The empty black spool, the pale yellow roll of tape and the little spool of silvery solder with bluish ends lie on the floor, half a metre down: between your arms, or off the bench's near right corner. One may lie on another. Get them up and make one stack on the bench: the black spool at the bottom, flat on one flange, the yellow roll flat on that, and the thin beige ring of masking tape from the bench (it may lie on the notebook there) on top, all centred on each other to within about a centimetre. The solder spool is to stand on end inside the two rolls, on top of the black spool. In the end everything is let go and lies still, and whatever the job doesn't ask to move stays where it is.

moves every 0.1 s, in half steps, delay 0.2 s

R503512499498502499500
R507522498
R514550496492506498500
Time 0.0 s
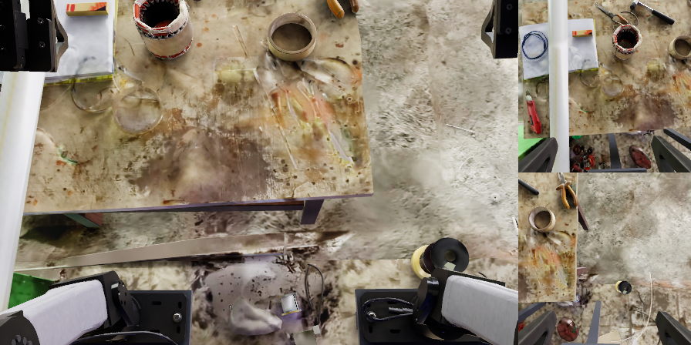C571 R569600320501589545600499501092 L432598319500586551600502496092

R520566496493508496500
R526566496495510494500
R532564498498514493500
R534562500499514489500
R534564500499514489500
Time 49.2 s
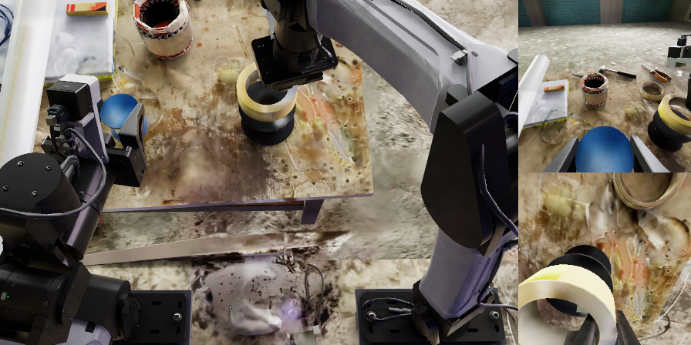C571 R509647334497599510596500527018 L451627314514526596599502485051

R498506499
R496518499498500499490
R496526499
R498530499
R498528499
R497528501
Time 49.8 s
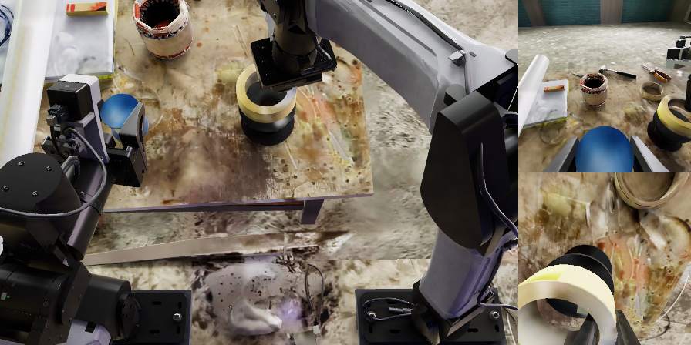C571 R508649333497599510596500528018 L451627314514526596599501485051

R497528503
R499530502
R499530502
R499528502
R499522504
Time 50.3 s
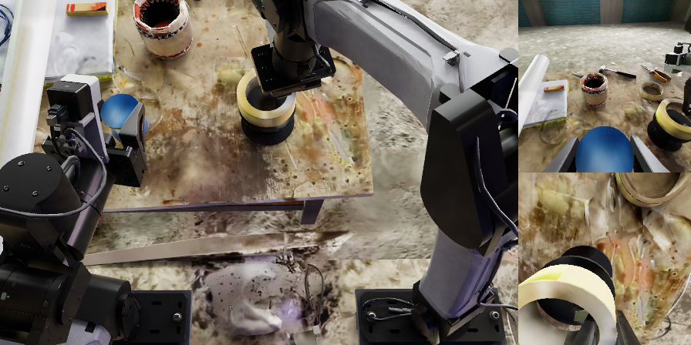C571 R508652333497599510596500528018 L451627314514526596599501485051

R499518504
R499518502
R500518500
R501518498
R501512498
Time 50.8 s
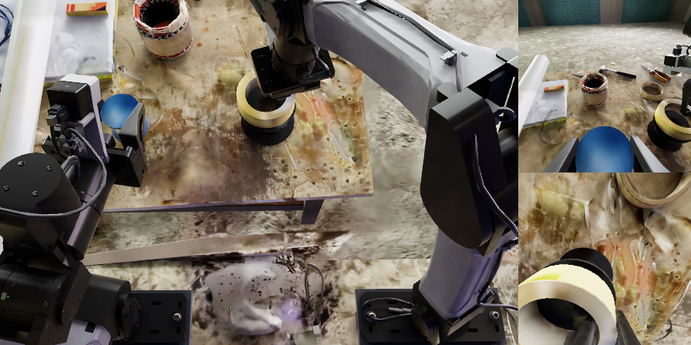C571 R508653334497599510596500528018 L451627314514526596599501485051

R500506500
hold
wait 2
R500500500500500500522
R500498500500500500522
R500500500500500500519
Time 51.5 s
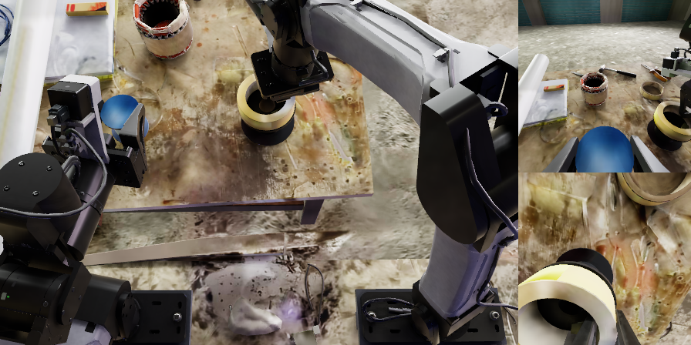C571 R508655333497600509596500528021 L451627314514526595599501485051

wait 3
L512500502500506500490
L526500504500512500490
R500480500 L554504509500522500490
R500462500 L577506514500530500490
R500448500 L585504516500532500490
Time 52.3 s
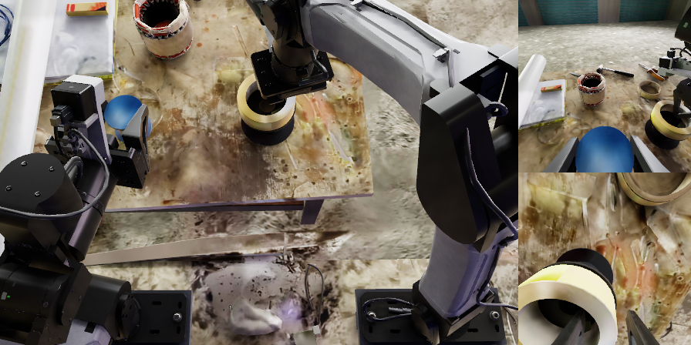C571 R508655333497600509596500528039 L454628314519527594598502480051

R504434520501498503500 L584494518505530497490
R513432533502498501500 L584482520510528495490
R518434541500496500500 L586478519513528493490
R529460553498494499500 L583476518511526493490
R539482563496492499500 L577476516511524493490
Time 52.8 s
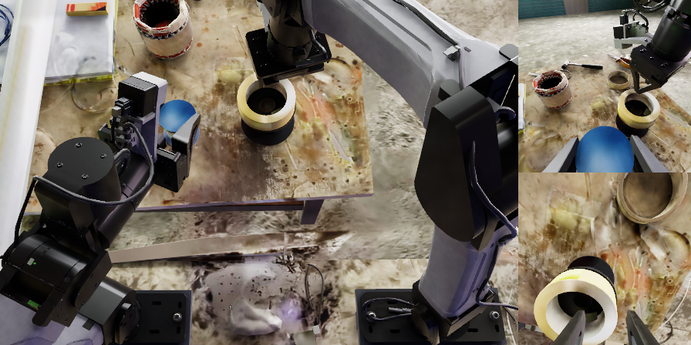C571 R506645340494599515596502527039 L472632315540533586590502457051

R538496566496490499500 L570472516511522491490
R535502570498490499500 L554466515514516490490
R530502572500488500500 L542458513514512490490
R526504571501488503500 L532458510514510490490
R526508571503488503500 L527458508514508490490
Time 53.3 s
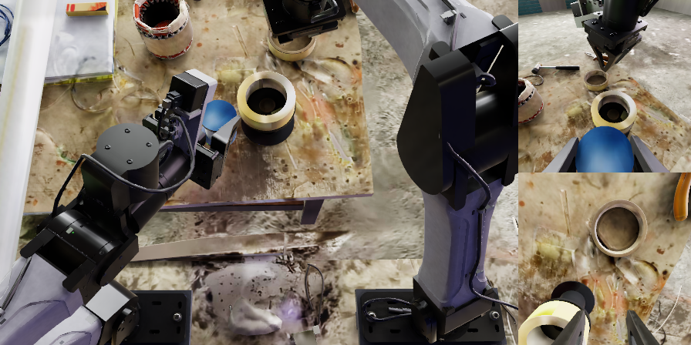C571 R512645354496599516596500527039 L482636317548535580585502448051

R528516570501488503500 L520460508511506491490
R525516569501488504500 L517464507511506491490
R517508547501490504500 L514466509509504492490
R515510532499490504500 L514466509509504492490
R511508524499490504500 L513468506508504494490
